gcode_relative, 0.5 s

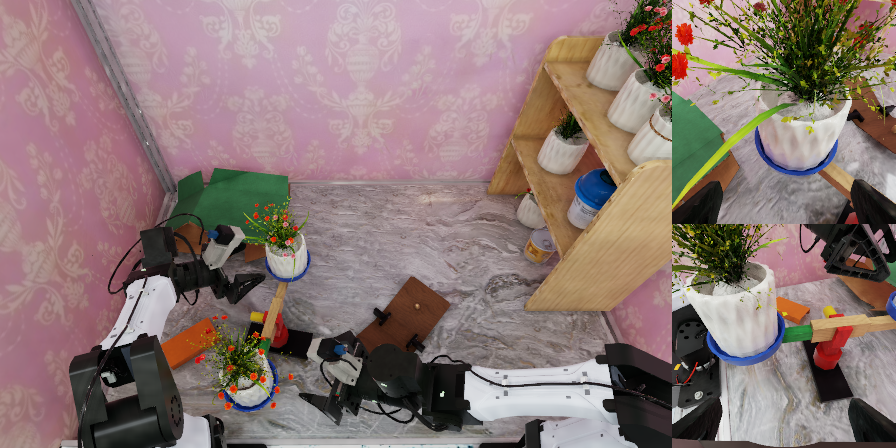R 124 107 167, 31 86 -40, 94 -34 -1, 92. L 347 253 181, 49 -78 -38, -84 -54 2, 92. Camera -117 69 891, 62 0 -78, 0 -100 0

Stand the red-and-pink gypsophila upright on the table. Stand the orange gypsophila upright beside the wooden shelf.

T1 G91 G1 X-14.3 Y24.0 Z5.0 A0.4 B-0.4 C3.7 S92.4
T2 G91 G1 X-0.1 Y0.0 Z0.3 A0.2 B0.0 C0.1 S92.4
